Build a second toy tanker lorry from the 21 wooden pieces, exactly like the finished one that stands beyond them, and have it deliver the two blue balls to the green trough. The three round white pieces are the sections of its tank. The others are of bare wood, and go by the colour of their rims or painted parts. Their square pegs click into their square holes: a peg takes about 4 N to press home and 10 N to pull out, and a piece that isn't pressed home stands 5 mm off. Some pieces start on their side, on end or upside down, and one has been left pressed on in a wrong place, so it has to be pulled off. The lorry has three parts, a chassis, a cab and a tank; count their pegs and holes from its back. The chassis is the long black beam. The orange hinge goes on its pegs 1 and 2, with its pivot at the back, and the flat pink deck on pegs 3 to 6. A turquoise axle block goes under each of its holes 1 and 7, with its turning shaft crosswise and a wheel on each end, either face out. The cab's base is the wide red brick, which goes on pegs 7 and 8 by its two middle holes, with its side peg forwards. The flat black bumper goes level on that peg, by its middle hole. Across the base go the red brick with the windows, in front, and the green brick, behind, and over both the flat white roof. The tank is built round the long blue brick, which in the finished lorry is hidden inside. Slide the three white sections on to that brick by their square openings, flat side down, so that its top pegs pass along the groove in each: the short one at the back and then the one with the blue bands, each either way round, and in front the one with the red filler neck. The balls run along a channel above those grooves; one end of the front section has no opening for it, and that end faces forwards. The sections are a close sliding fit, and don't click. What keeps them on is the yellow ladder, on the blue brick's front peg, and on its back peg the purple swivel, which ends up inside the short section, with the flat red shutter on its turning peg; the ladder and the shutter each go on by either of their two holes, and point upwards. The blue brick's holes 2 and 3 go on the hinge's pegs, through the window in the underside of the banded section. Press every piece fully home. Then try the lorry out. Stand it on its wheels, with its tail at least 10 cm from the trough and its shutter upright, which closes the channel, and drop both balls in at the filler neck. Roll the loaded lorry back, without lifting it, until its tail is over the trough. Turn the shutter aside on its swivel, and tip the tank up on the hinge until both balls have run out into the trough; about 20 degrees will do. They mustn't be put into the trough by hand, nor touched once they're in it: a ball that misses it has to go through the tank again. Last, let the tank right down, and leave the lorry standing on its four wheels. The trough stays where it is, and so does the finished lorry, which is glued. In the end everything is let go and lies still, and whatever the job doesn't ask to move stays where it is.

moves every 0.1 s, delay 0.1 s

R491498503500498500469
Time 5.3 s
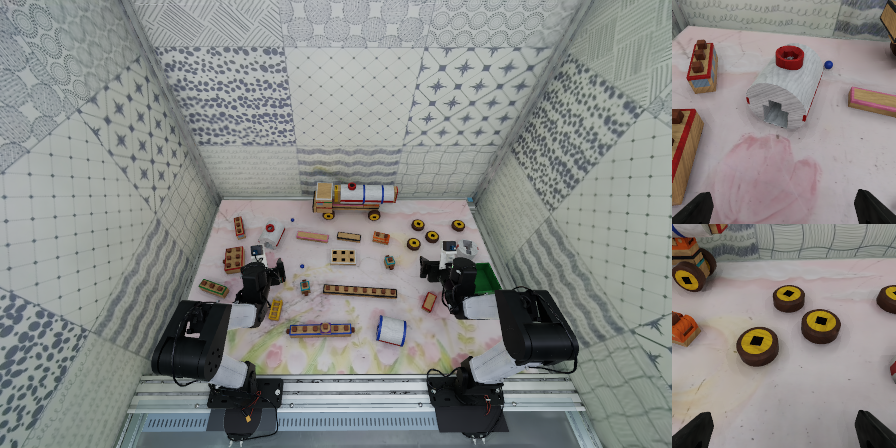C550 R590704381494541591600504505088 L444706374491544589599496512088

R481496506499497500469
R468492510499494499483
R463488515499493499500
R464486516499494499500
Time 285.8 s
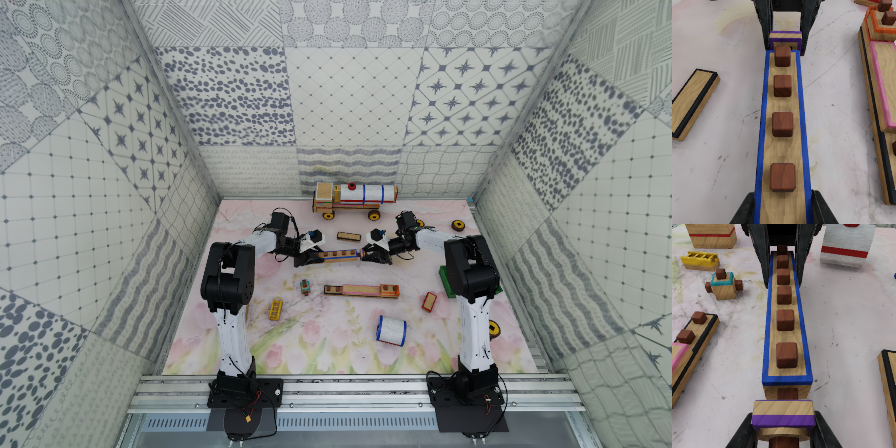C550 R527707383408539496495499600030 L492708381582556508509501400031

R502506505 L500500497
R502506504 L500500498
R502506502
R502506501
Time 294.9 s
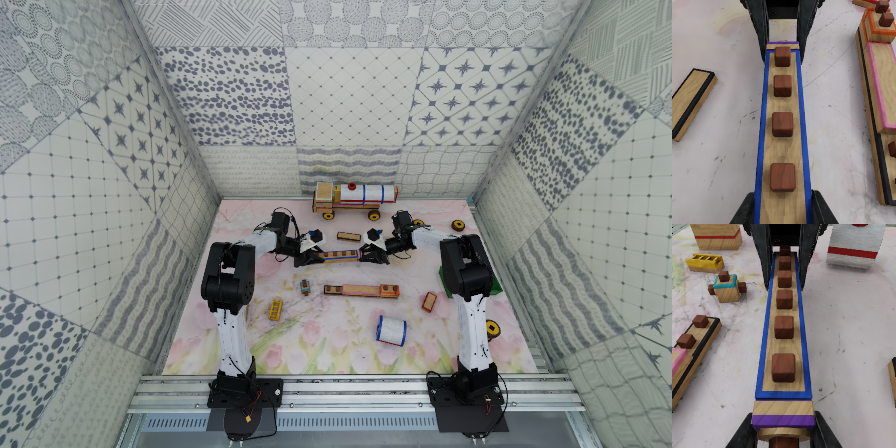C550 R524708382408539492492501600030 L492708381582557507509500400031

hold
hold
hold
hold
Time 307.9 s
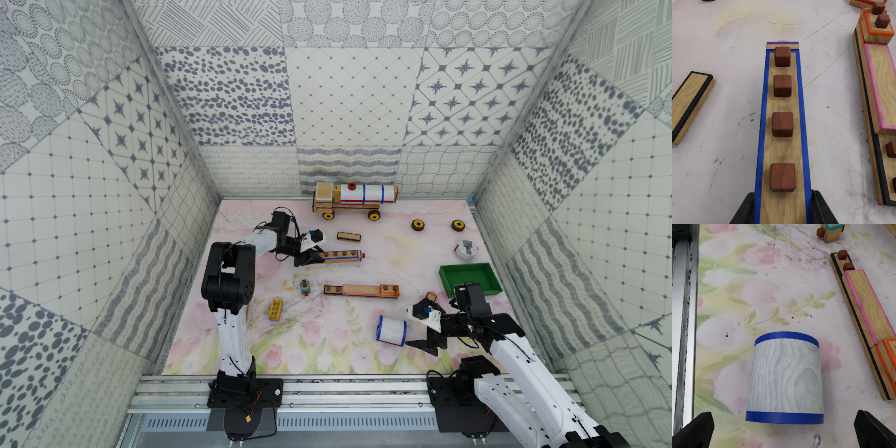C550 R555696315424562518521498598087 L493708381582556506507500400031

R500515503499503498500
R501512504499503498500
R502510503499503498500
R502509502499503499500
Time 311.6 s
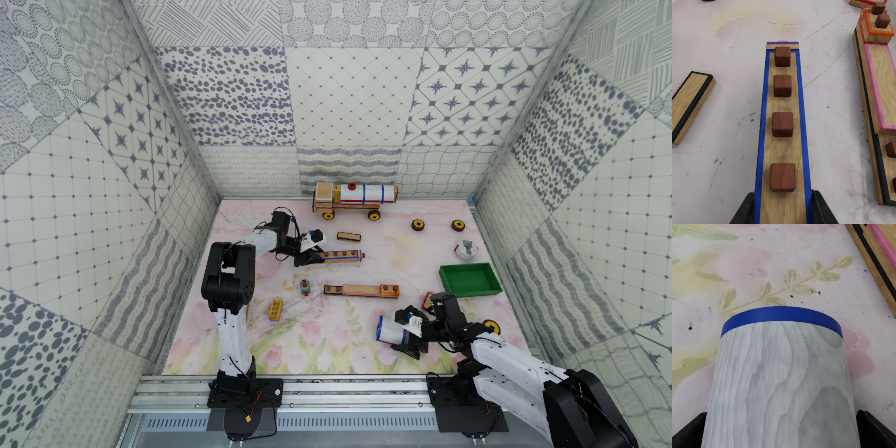C550 R548715318426564519525500597087 L493708381582556506507500400031

hold
hold
R500500500500500500460
R500500500500500500460
R500500500500500500460
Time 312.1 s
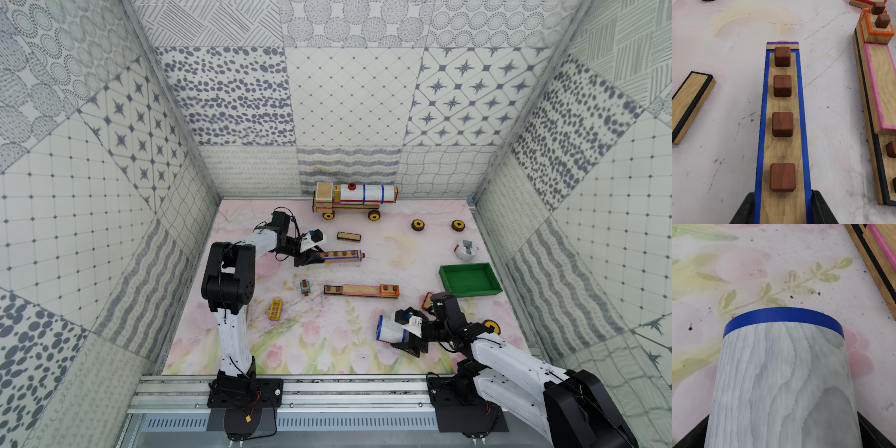C550 R548715318426564519525500597076 L493708381582556506507500400031

R500500500500500500460
R500500500500500500460
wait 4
R500491500505500502490
R500481501509500503490
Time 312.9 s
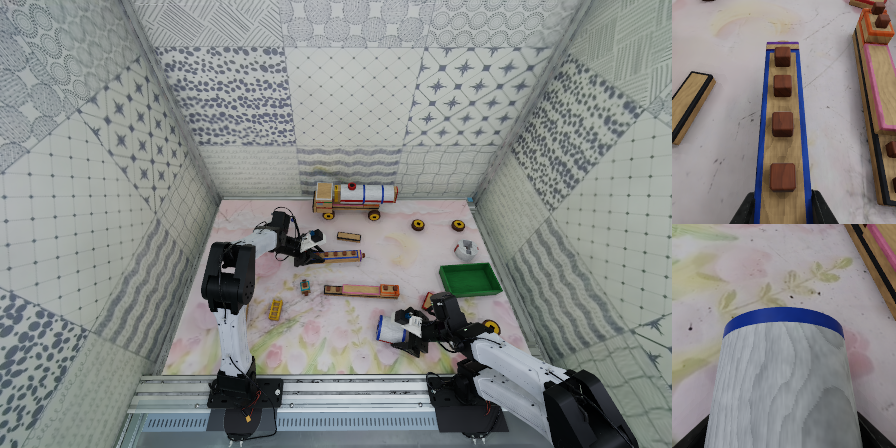C550 R549715318426564519525500597076 L493708381582556506507500400031

R499461506508498502490
R498447511504496500490
R497440527500493498490
R498441539499490497490
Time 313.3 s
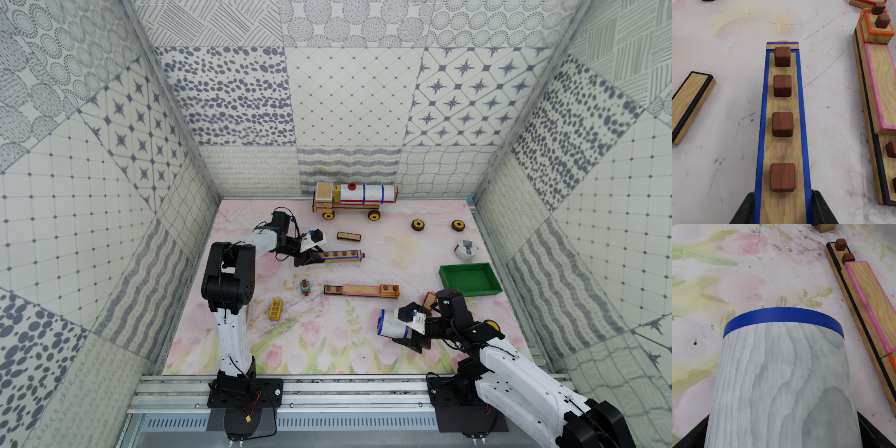C550 R548703321425561524524491597076 L493708381582556506507500400031

R500458540497490497490
R499471535498489499490
R498476529499488501490
R497478521500490503490
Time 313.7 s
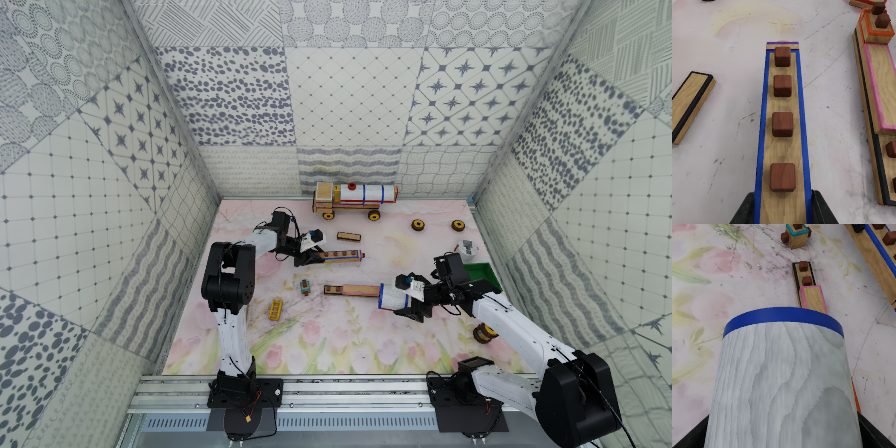C550 R549692336428567518519494598076 L493708381582556506507500400031

R497480526501490504490
R497483529500491504490
R497484538500491504490
R497485530501492505490
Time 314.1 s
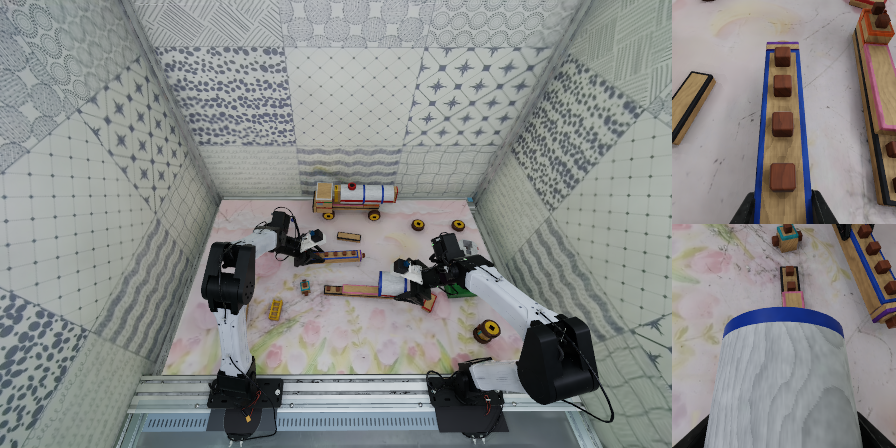C550 R549690346428569512512495599076 L493708381582556506507500400031

R497488528501492505490
R497491530500492506490
R497493538499492506490
R498493530499494506490
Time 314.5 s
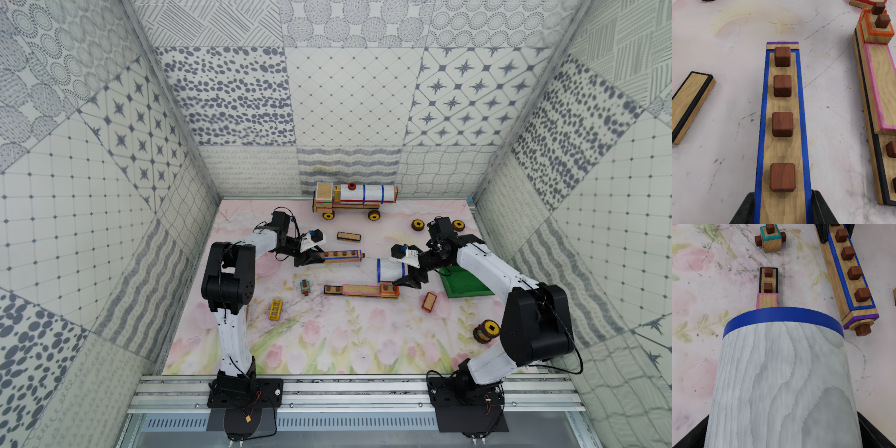C550 R548690358428569509507495600076 L493708381582556506507500400031

R498496528499494506490
R497498528499493507490
R497503536499493507490
R498502527499494507490
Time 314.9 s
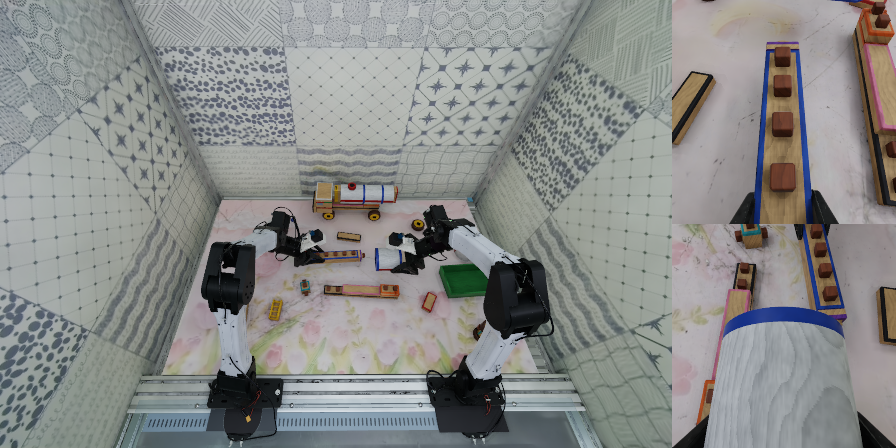C550 R548692370428569506502495600076 L493708381582556506507500400031

R496506523498494507490
R494508521498494508490
R492511524498494508490
R494510518497495508490
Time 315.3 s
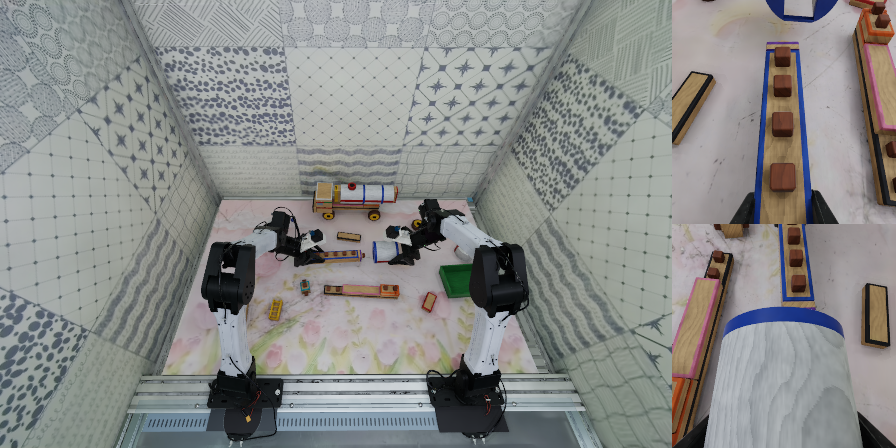C550 R548698380427568502498494600076 L493708381582556506507500400031

R491507510497496508490
R488503504498497508490
R486501501499497508490
R487501503499497508490
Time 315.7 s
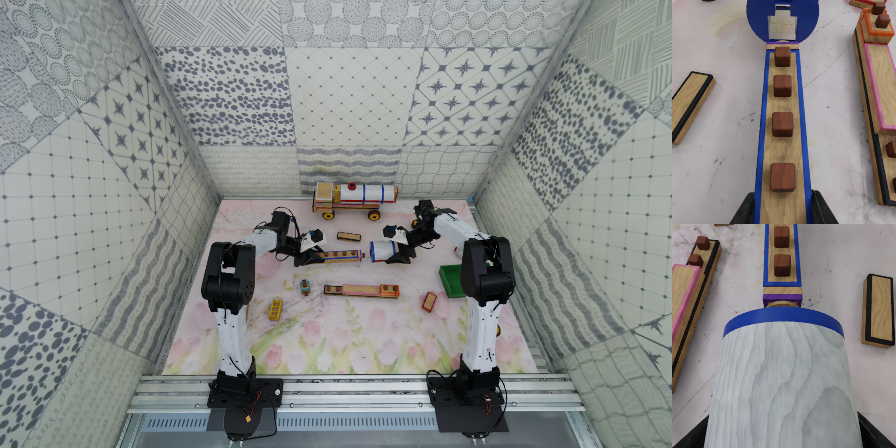C550 R547704384426568499496496600076 L493708381582556506507500400031

R487500501499497507490
R486499500498498507490
R486495500499498507490
R485495500499499507490
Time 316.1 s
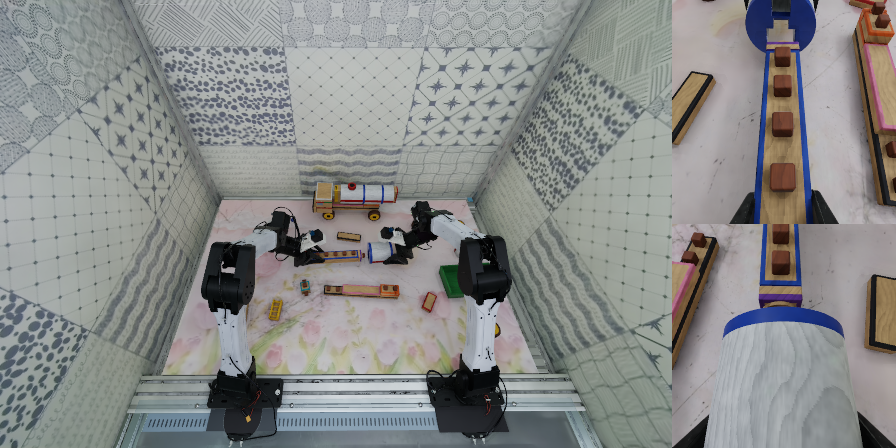C550 R545706384426567499494496600076 L493708381582556506507500400031

R485496499498499507490
R485497498497499506490
R489497497496499506490
R492498496496500506490
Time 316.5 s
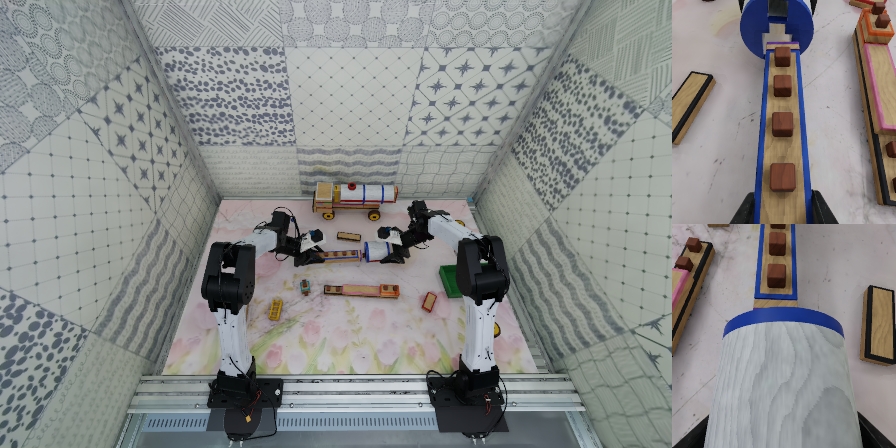C550 R542706385425567499493493600076 L493708381582556506507500400031

R494498497496500506490
R494498497496500506490
R495497496496500506490
R495497496496499506490
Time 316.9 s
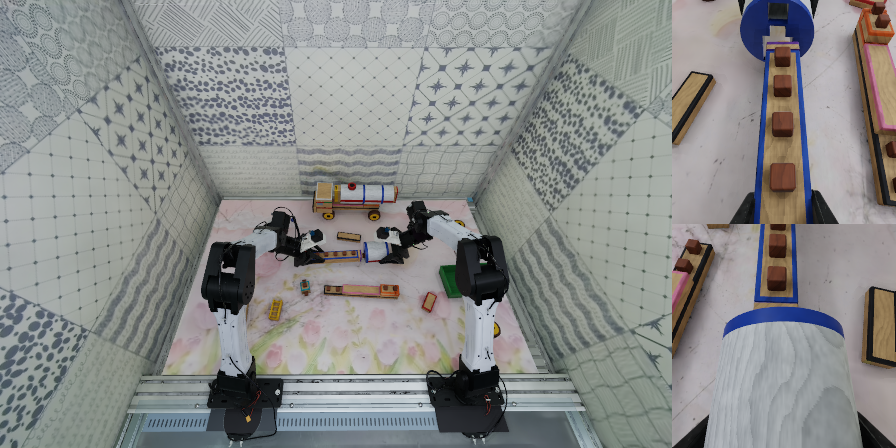C550 R541706385425566499494494600076 L493708381582556506507500400031

R495498496496499505490
R497498497497500504490
R498497498
R499496499
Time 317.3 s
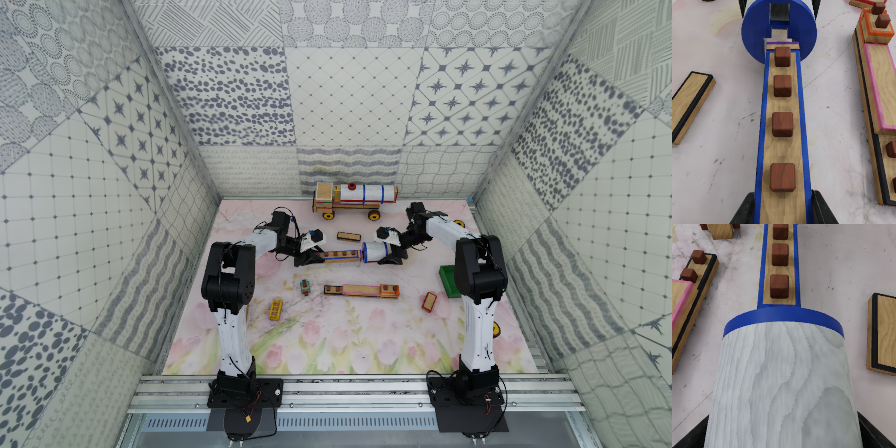C550 R540706384422563497493496600076 L493708381582556506507500400031

R500497500
R501498500
hold
hold
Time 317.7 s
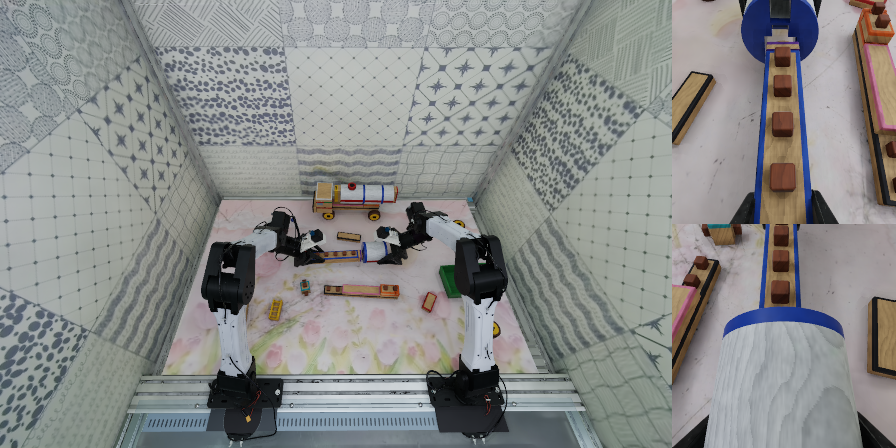C550 R540706384422562497494497600076 L493708381582556506507500400031

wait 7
R500498499499500499490
R500498498498500499490
R499498499
R499498501
R498498502
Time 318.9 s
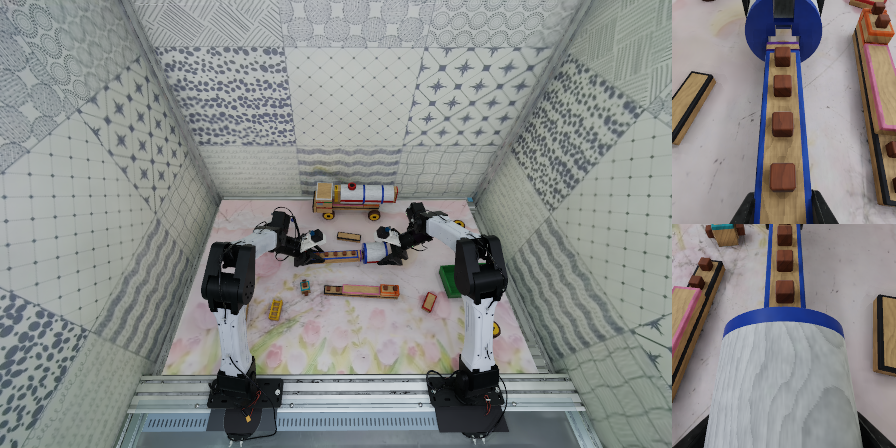C550 R540705383422562496494499600076 L493708381582556506507500400031

R497499501
R495499501
R493499501
R492499501
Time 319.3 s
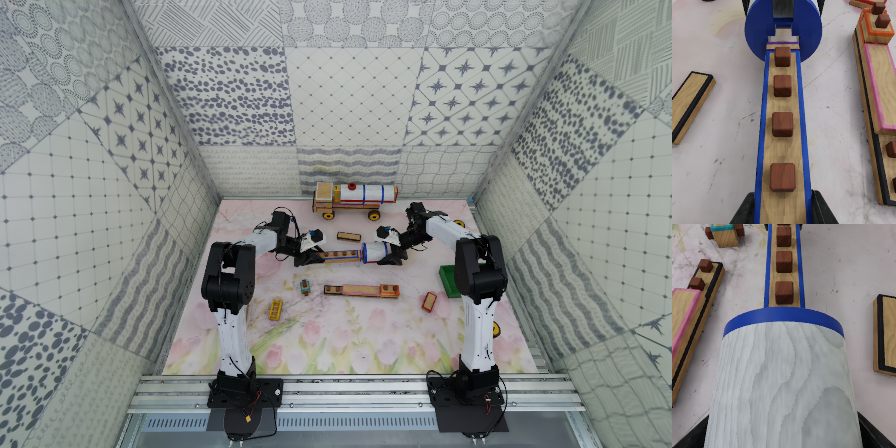C550 R540705383422562495494500600076 L493708381582556506507500400031

R492499502
R494499503
R494499502
R496499502
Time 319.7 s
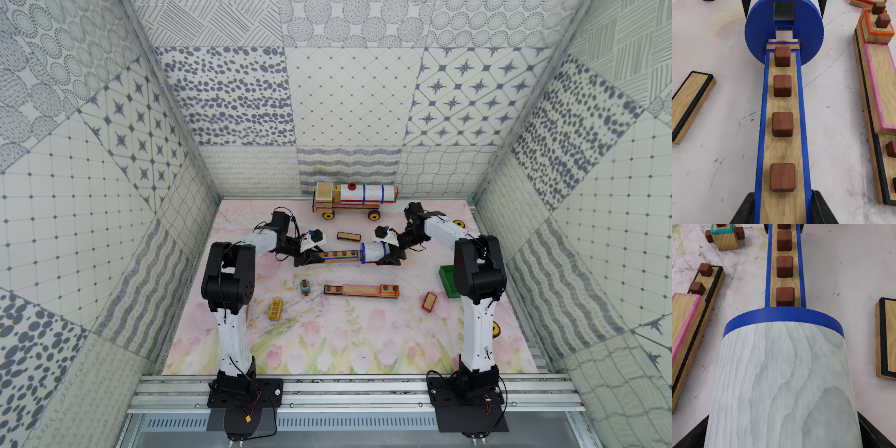C550 R538705383422562495495501600076 L493708381582556506507500400031

R497499502
R497499502
R497499502
R497499502
R498499502
